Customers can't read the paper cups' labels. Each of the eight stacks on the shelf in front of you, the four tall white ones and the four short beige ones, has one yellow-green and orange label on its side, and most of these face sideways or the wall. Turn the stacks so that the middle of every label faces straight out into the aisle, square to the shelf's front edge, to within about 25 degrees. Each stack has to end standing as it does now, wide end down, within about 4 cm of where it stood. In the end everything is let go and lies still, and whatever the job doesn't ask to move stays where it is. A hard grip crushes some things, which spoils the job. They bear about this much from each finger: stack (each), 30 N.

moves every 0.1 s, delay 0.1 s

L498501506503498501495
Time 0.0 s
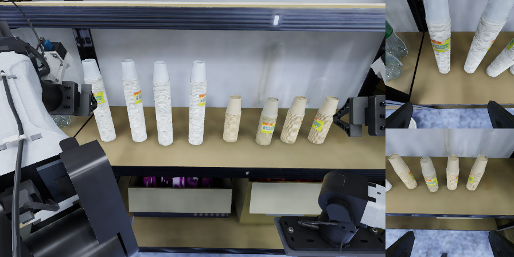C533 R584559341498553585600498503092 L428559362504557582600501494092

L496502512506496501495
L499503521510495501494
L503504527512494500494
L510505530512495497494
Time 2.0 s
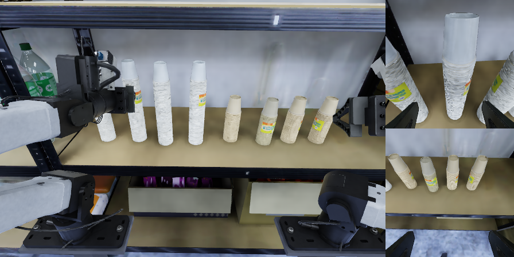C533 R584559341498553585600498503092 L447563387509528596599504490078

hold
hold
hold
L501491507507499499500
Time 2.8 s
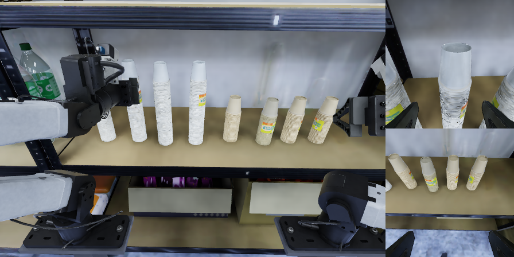C533 R584559341498553585600498503092 L450554394507507599600502493078

L504519528495496501495
L503515529494497502494
L503498531498498500494
L502483523503499499494
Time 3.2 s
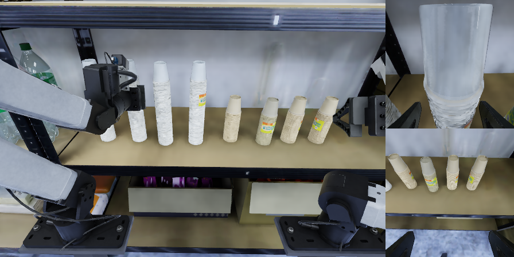C533 R584559341498553585600498503092 L451566403504519598600504495069

L500481514504499499494
L500482507504499499494
L500482506504499499494
L499483506504499499494
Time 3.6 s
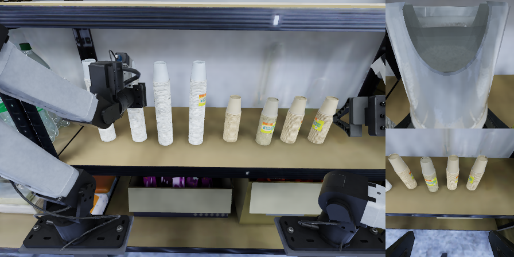C533 R584559341498553585600498503092 L451565405504518598600504496060

L498484506504499499494
L499487504503500499494
L499493503502500500494
L499496502501500500494
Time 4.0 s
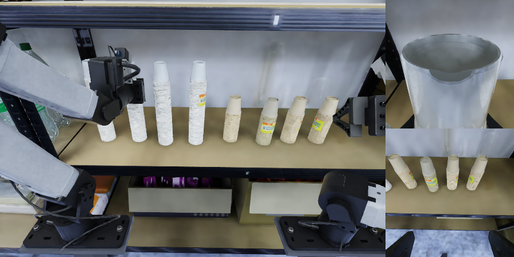C533 R584559341498553585600498503092 L451562406503515599600503496051

L500498501500500500495
L500498500500500500495
L500498500
L505498499500506500507
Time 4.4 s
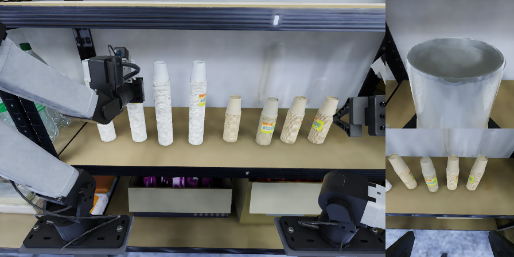C533 R584559341498553585600498503092 L451562406503516599600503496050

L510498499499511501500
L514494496499519501500
L518491492500525501500
L519490487502529501500
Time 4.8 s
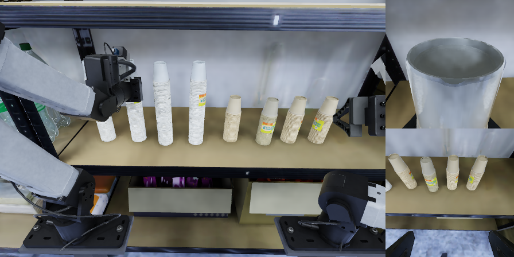C533 R584559341498553585600498503092 L451562407512518597599502487050

L521489484504531502500
L521490481504531502500
L521494479503532502500
L520496478503532503500
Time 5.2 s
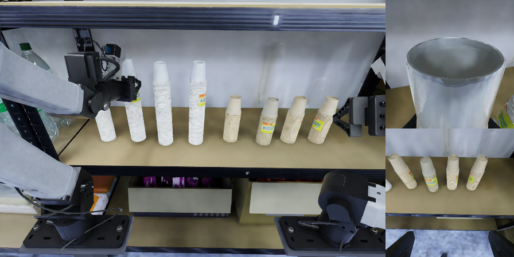C533 R584559341498553585600498503092 L452560404535517592593501464050

L519495477504532503500
L519494482504525502500
L517496485504523502500
L513500487503522502500
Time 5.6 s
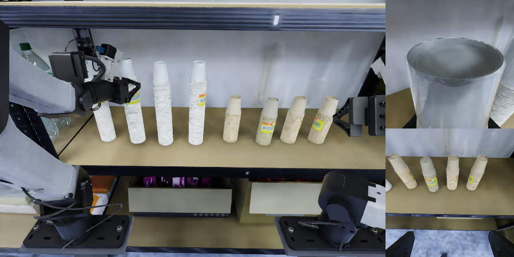C533 R584559341498553585600498503092 L455559400555516582583502444050

L507503490503519502500
L507503491503517502500
L508501492503513502500
L506499495503509502500
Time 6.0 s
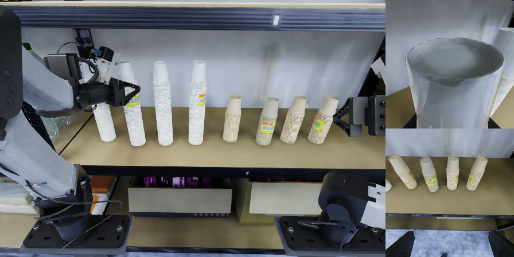C533 R584559341498553585600498503092 L455561399565516574575501434050

L504500497502506502500
L502501498502504501528
L503501497502503501528
L503501497501503501514
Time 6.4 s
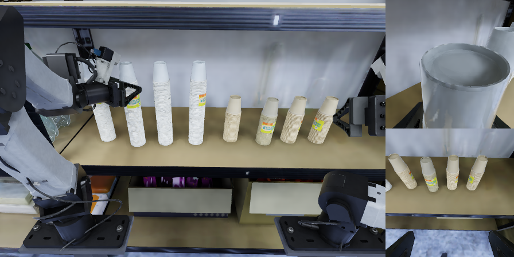C533 R584559341498553585600498503092 L455560399567515573573503432077

L503503497500503501500
L503502497
L503503497
L503503497
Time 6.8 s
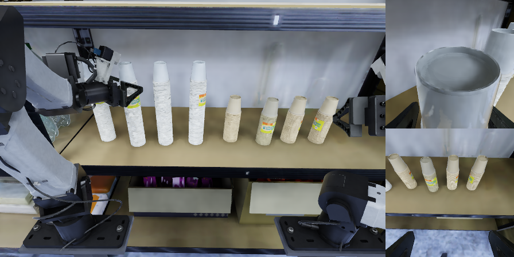C533 R584559341498553585600498503092 L455560399568515572572504431078

L502503498
L501502499
L501502499
hold
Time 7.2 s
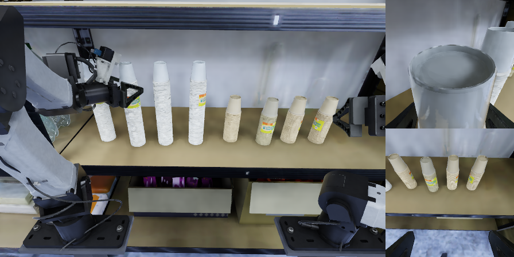C533 R584559341498553585600498503092 L456561398569515571572504430078

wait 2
L498500502500495499500
L495499505500490499500
L492501506499483499500
L492504506498478498500
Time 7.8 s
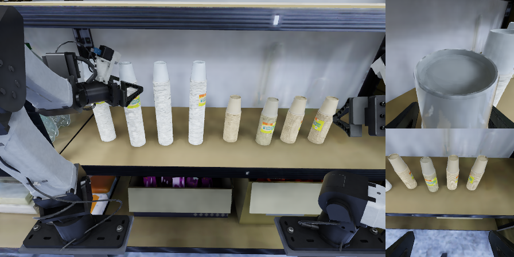C533 R584559341498553585600498503092 L455560400565515575575506434078

L491505504498474497500
L489506504497472497500
L486506503497471496500
L484506503498470496500
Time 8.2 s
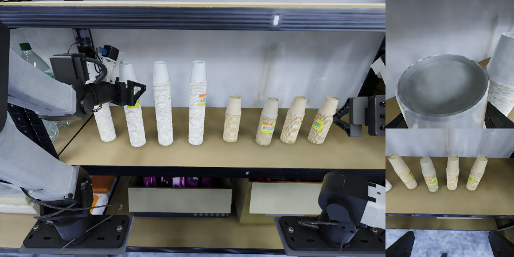C533 R584559341498553585600498503092 L456559400549514586586506450078

L482509502497470496500
L481509501498469496500
L479507500498469496500
L478507499498469496500
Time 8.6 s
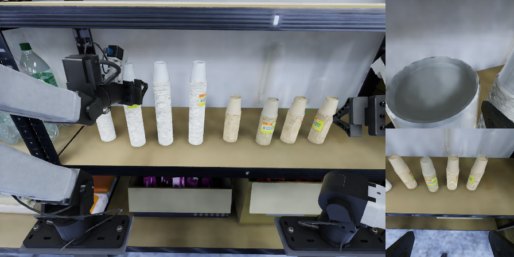C533 R584559341498553585600498503092 L455559400528514595596505471078

L478506498499469496500
L478506496499469496500
L478506496499469496495
L478506496499469497495
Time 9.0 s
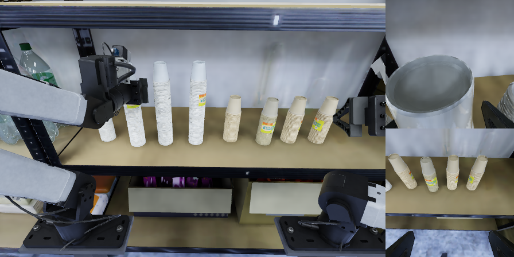C533 R584559341498553585600498503092 L453560400506515599600504494076

L485504497500474497494
L492498498501478497494
L493493499503484497494
L492490499504488496494
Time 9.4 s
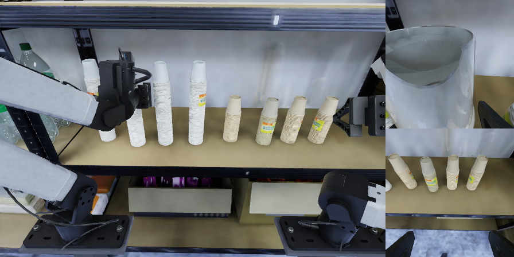C533 R584559341498553585600498503092 L453563399488518598599506511067

L491492499503492496494
L494492499503495496494
L496492500503496497494
L497493500503496497494
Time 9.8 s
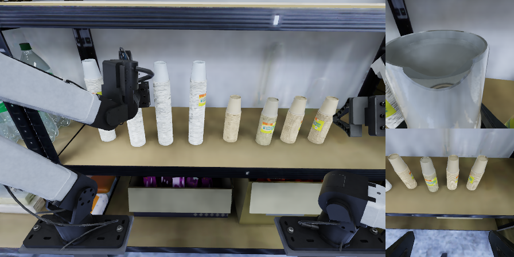C533 R584559341498553585600498503092 L451563399483517597599505516058

L498493500503497497494
L499495500502499498494
L500498500501500499494
L501498500501500500495
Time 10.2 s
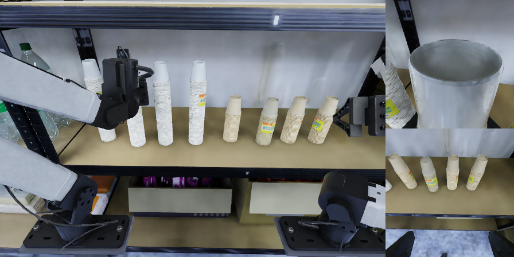C533 R584559341498553585600498503092 L451561399481515597598503518051

L501499500500500500495
hold
L504499501499506501507
L509498502498511501500
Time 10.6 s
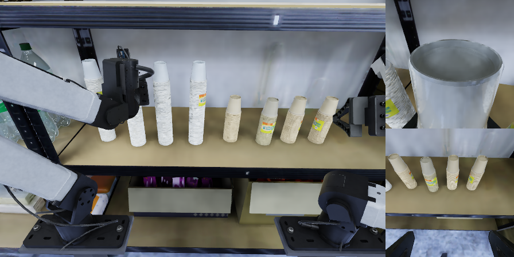C533 R584559341498553585600498503092 L451561398481515597598503518050

L514494503499519501500
L517490504501525501500
L518489504502529501500
L519491504503531503500
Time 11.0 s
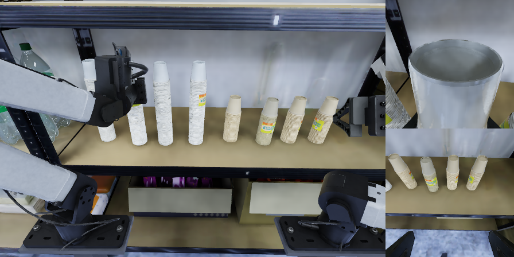C533 R584559341498553585600498503092 L452559400497516599600501503051

L519495504502532504500
L520497503502532504500
L520498502502532504500
L520498502502533504500
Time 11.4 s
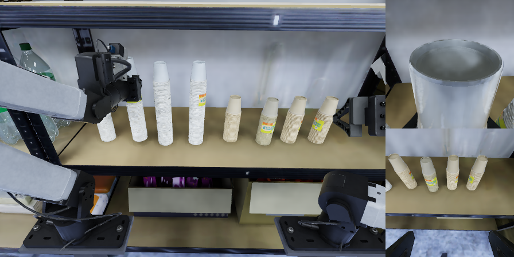C533 R584559341498553585600498503092 L453559403521515597598501479051

L517499501503531504500
L516500499503529504500
L513503497502524503500
L510502496502519503500
